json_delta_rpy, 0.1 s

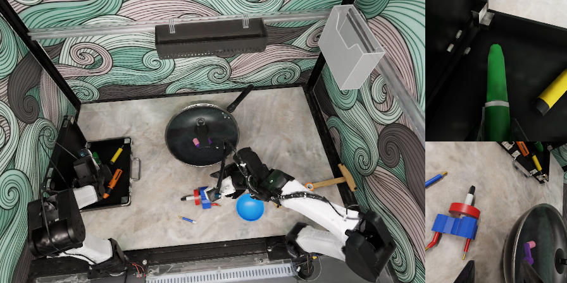R 213 -50 161, 30 70 -65, 75 24 61, 42. L 355 414 41, 68 28 -68, 38 -92 1, 24. Camera -116 -31 968, 52 -2 -86, -9 -100 -3

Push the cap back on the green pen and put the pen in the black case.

{"right": {"grip": 0.46}, "left": {"rotation": {"roll": -0.2, "pitch": -0.2, "yaw": 0.0}, "grip": 0.40}}
